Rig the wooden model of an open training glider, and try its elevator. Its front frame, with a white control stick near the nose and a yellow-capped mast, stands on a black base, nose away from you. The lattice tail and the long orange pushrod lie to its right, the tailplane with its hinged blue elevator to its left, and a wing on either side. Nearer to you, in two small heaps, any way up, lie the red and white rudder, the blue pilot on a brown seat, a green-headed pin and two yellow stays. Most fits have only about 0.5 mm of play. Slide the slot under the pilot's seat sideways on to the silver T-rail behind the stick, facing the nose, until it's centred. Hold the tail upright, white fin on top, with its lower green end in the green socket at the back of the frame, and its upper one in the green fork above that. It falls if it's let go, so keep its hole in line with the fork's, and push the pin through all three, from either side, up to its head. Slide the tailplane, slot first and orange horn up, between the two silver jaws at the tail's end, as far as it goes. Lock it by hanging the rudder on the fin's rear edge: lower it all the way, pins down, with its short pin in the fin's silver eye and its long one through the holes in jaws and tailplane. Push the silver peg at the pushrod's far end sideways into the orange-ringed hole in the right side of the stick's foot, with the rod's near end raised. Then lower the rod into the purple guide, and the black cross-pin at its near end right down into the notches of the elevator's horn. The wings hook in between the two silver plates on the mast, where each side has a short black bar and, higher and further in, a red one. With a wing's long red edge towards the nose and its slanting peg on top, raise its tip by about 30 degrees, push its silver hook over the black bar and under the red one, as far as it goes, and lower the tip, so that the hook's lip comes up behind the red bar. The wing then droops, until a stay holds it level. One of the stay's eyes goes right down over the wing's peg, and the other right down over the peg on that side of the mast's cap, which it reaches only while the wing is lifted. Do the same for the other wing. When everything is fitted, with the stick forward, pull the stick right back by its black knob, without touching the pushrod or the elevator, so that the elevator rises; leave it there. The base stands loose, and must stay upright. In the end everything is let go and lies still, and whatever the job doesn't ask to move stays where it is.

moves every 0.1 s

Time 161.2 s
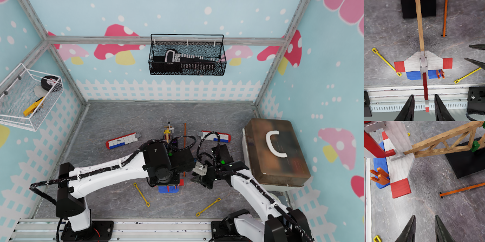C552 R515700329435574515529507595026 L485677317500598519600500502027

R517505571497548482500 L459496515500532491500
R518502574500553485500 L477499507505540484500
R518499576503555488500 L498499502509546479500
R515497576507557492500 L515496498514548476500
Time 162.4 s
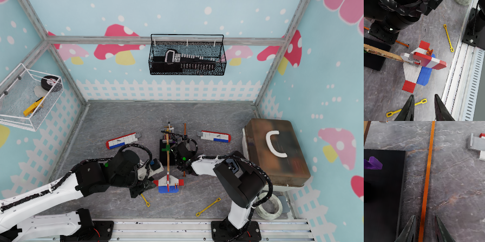C552 R506718366497576565600496508026 L475678312563575519539491408027

R499484523514515506500 L516479497518518485500
R501484518511510503500 L514482500512512488500
R502487514509508502500 L512484501508507491500
R502490512507506500500 L510486501505504492500
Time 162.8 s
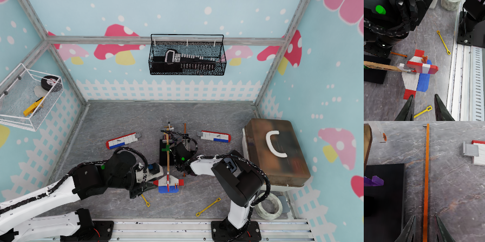C552 R506716368499572569600500502026 L477676312569570518528497404027

R502491511507505500500 L508488501504503493500
R501493509505504500500 L508489501503502493500
R501496506504503500500 L507489501503502494500
R501498503 L506490501502502495500
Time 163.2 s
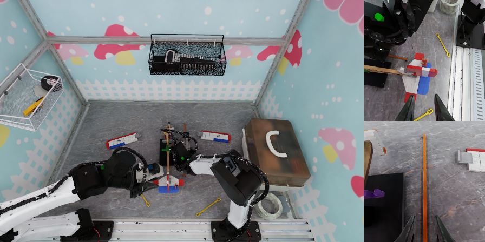C552 R506714371501569573600500498026 L478675312571568519527498404027

L504492500502501496500
L503495500
L501497500
hold
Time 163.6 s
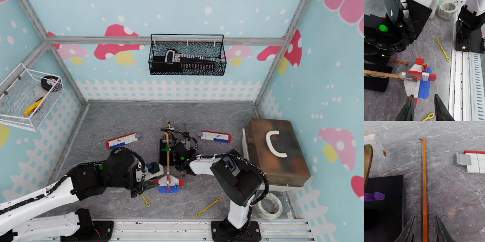C552 R506714371502567574600500497026 L479673312574564519526500403027

L499503500
R500502499 L499503500
L499502499
L500501500
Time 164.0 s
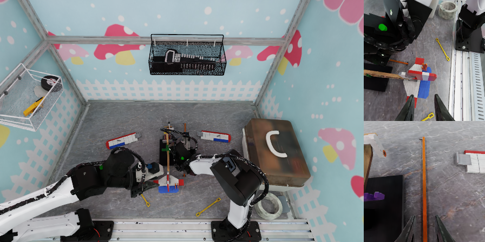C552 R506714371502567574600500497026 L479673312574564519526499403027

L500501500
R499506502
R499510505
R499512507
R499507507
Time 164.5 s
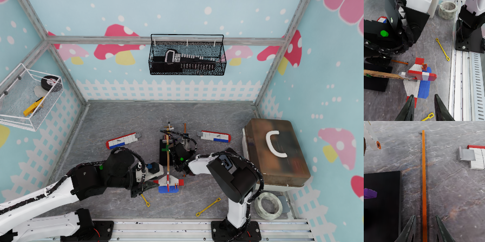C552 R506718371503569573600499497026 L479673312574564519526499403027

R498503508
R498502509
R499502508
R500503508
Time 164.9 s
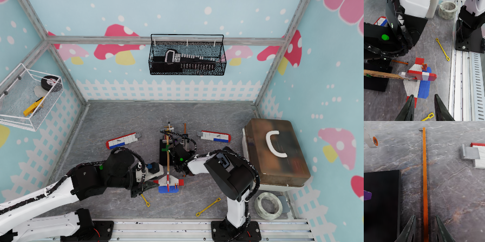C552 R506720372503568573600499497026 L479673312574564519526499403027

R500503508
R500504508
R500502506
R500499505
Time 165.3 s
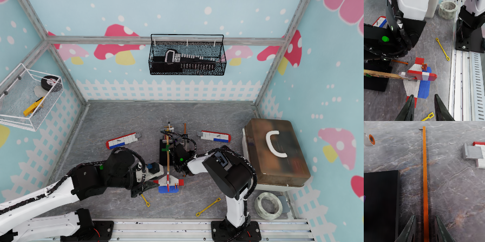C552 R506721373503568573600499497026 L479673312574564519526499403027

R500498505
R501499504
R501499504
R501499504
